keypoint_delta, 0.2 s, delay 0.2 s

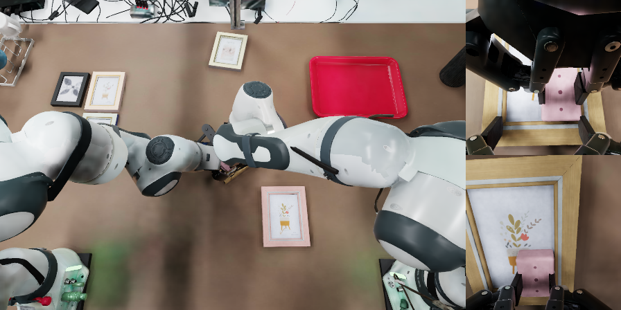R -36 938 348, -22 96 -16, 60 1 -80, 35. L -77 954 347, 32 92 24, 60 0 -80, 89. Camera 973, -2 93 37, 100 3 0

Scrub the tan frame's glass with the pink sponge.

R542503530521500471479499526 L496508498496502497497502497
